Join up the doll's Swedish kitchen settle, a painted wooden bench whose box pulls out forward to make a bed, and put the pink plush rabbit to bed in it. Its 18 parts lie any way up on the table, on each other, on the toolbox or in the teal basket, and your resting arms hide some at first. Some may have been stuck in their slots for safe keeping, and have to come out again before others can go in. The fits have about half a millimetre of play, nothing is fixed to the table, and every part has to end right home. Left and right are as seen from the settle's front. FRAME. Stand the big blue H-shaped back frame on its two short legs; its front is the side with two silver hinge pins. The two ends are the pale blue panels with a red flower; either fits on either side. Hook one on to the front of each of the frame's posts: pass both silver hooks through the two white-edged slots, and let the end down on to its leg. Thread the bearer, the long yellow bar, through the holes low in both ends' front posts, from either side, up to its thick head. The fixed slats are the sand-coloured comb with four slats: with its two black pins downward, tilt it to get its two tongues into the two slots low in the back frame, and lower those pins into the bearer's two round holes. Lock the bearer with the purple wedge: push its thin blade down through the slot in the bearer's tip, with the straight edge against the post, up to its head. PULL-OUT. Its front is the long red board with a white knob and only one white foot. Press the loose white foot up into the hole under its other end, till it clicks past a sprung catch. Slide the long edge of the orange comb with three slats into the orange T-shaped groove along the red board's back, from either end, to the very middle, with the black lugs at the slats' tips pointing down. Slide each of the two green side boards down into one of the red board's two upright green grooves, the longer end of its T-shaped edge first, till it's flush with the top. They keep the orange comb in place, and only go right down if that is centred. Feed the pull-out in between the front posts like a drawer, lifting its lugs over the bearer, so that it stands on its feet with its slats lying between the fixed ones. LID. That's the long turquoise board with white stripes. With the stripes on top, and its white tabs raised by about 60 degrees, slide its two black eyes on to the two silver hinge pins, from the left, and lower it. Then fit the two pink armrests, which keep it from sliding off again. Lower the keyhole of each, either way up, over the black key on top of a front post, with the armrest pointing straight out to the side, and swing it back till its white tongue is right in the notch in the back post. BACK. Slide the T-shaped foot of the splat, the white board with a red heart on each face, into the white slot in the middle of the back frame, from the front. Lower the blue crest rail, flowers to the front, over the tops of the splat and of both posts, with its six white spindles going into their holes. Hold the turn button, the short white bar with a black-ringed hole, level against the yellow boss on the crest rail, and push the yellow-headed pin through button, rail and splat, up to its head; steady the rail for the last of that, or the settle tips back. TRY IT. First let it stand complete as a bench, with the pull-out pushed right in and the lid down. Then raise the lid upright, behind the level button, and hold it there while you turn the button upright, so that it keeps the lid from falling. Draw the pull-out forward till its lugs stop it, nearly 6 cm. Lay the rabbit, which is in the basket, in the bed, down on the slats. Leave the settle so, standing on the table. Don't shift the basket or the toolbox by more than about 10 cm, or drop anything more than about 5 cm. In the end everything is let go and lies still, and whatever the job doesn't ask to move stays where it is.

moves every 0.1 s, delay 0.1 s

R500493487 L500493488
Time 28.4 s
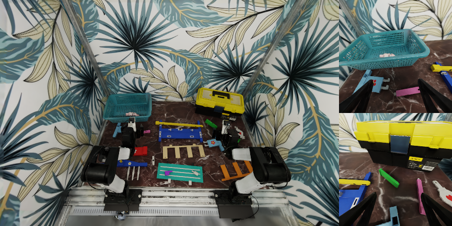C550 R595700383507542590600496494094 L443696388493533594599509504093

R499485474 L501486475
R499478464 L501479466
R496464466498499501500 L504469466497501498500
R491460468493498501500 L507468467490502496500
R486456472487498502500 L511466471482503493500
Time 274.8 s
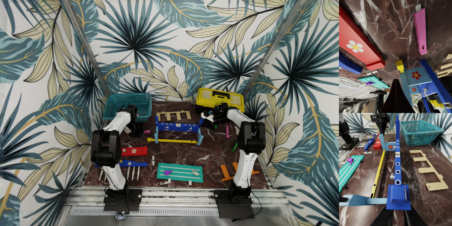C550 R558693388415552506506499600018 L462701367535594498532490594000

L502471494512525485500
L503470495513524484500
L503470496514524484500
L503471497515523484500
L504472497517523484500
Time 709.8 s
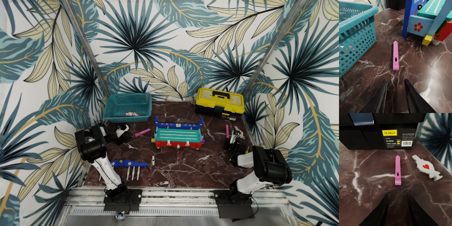C550 R611713369520554582597500476038 L435716377575553541548500412038

L515509510
L510507511
L507506510
L508507508
L509507507
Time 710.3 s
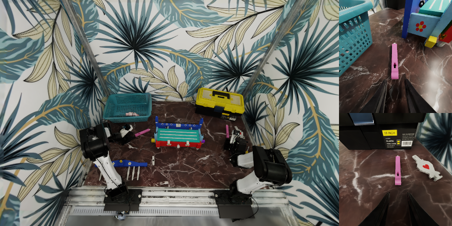C550 R611713369520554582597500476038 L441719380575552540547500412038

L508507507
L505506506
L505506506
L506506506
L505506505
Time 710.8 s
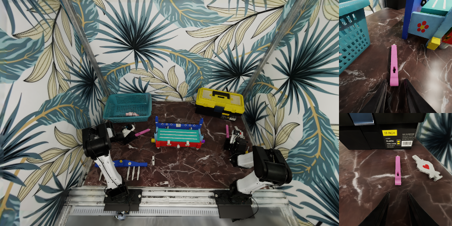C550 R611713369520554582597500476038 L444720381576551540547499412038

L504505504
L501504503
L500504503498500503500
L500504502498500503500
L500503502498500503500
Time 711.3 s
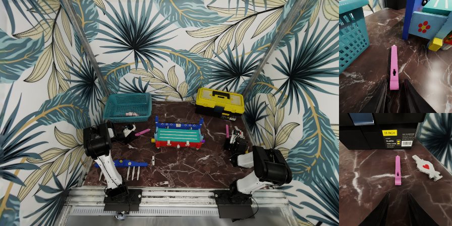C550 R611713369520554582597500476038 L445721382576551540547499412038

L499502503
L499500503
L498499503
L499499502
L499499501
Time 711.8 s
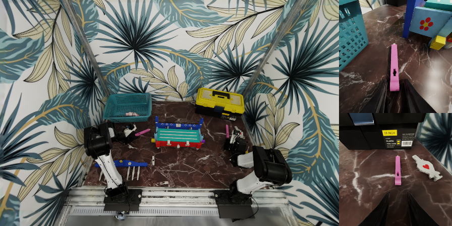C550 R611713369520554582597500476038 L445722382575554539547499412038

hold
hold
L500499500501500499463
L500499501501500499463
L500499501501500499485
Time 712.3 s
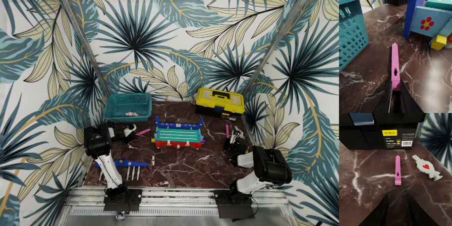C550 R611713369520554582597500476038 L445722382575554539547499412015

L500499500500500499486
L500499500500500499486
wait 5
L501490500
L501482500
L501474500
L501466500
L504449505504501501490
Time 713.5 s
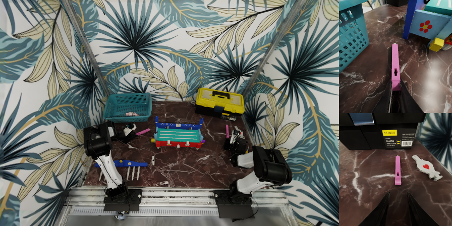C550 R611713369520554582597500476038 L445720382575554538547497412015

L508438510505501502490
L514431513505502502490
L519430513504503503490
L523436512502503502490
L526440510501502502490
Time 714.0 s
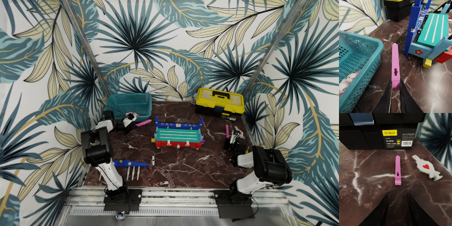C550 R611713369520554582597500476038 L449696388575552540544505410015

L532446509500503503490
L537449509500503503490
L543454509500504504490
L547459507500504503490
L545467504500503503490
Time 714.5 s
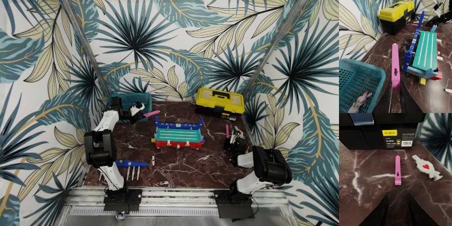C550 R611713369520554582597500476038 L465677394579552534535508407015

L541475503500503503490
L535481503500502503490
L534483503501501503490
L536486503501501502490
L536490503500502502490
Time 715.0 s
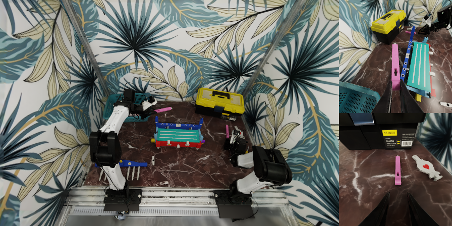C550 R611713369520554582597500476038 L484667393581552527527508404015

L537489503502502502490
L537489503502502502490
L536491501502501502490
L538492501502502501490
L538494499503502501490
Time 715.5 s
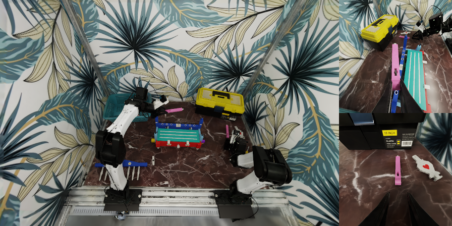C550 R611713369520554582597500476038 L501663390584552519519505402015

L538495500503502501490
L538498498503502500490
L539500497504501500490
L537502496504501500490
L537507495503501500490
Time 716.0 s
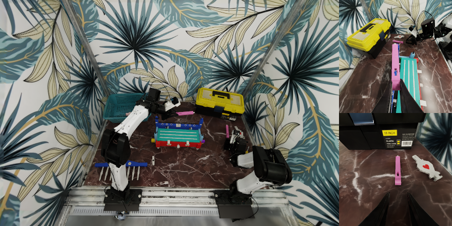C550 R611713369520554582597500476038 L517662384585551511510504401015

L536513494502502500490
L534517494501501501490
L533521491501501501490
L533523490501501501490
L532523490502501501490
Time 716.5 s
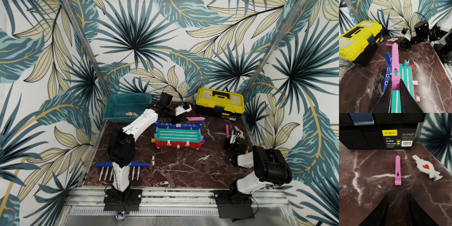C550 R611713369520554582597500476038 L532667377586551503503501400015

L531525491502501500490
L529526490502501500490
L527525492503501500490
L520518497504500500490
L516515499504499500490
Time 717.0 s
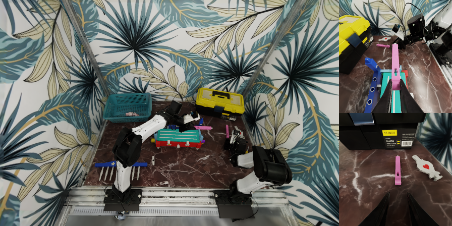C550 R611713369520554582597500476038 L544676368586551495496497400015

L513513500504499500490
L512514499503499500490
L512515499503499500490
L510514500503498501490
L509511501504498500490
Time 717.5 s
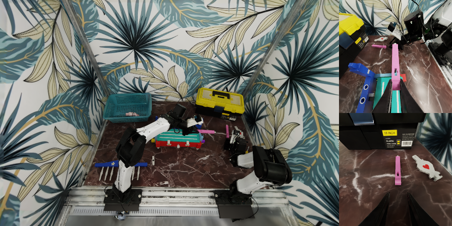C550 R611713369520554582597500476038 L548681365586551492493496400015

L508510502504498500490
L507510502504498500490
L507510502503498501490
L506510502503498501490
L505508504503498501490
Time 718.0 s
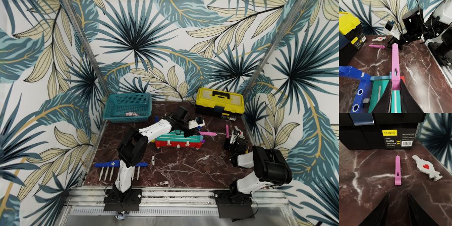C550 R611713369520554582597500476038 L551683363585551491492496400015

L503506505504498500490
L502505506504497500490
L502504506504497500490
L502504506504497500490
L502504505504498500490
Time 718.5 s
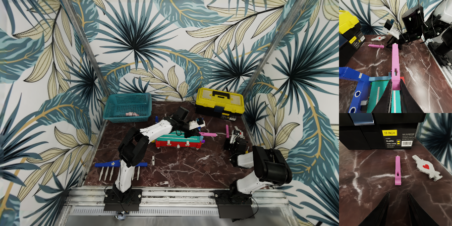C550 R611713369520554582597500476038 L551684363585551491492496400015

L502503504504498500490
L501502503
L501501502
hold
hold
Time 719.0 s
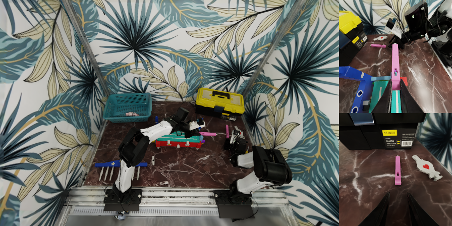C550 R611713369520554582597500476038 L552685364585552494494499400016

hold
hold
hold
L500499500
L501499501499499499490
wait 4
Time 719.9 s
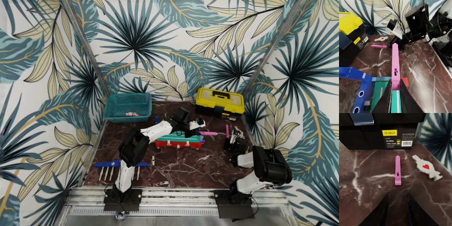C550 R611713369520554582597500476038 L552685365586551495494500400016

hold
hold
L499503502500499500490
L498505503
L498505503
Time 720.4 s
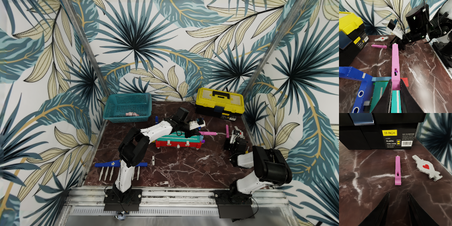C550 R611713369520554582597500476038 L552685365586551495495499400016

L498504504
L498504504
L498505503
L498506502
L498507503
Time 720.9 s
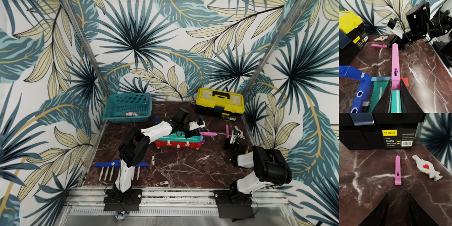C550 R611713369520554582597500476038 L552686365586551495495499400016

L499508503
L499507503
L498505503
L498504503
L498504502
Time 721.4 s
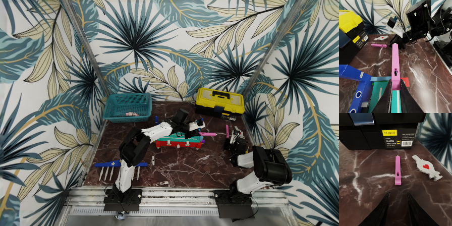C550 R611713369520554582597500476038 L552687365586550495495500400016

L498504502
L498504502
L498503501
L499503501
L499503501
L499503500
hold
L499498500
L499498500
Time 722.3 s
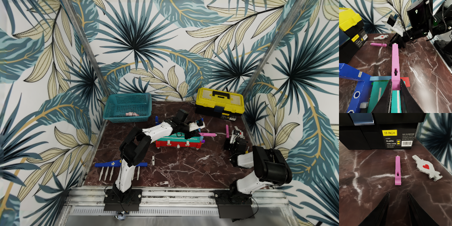C550 R611713369520554582597500476038 L552689365586551495495499400016

L499498500
L499498500
L499498500
L499498500
L499498500
L499498500
L500498500
L499498500
L499498500
L500498500
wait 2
L500498500
hold
L500501500
L500503500
L500506500
L500508500
L500506501
L501504501
L501504501
L501504501
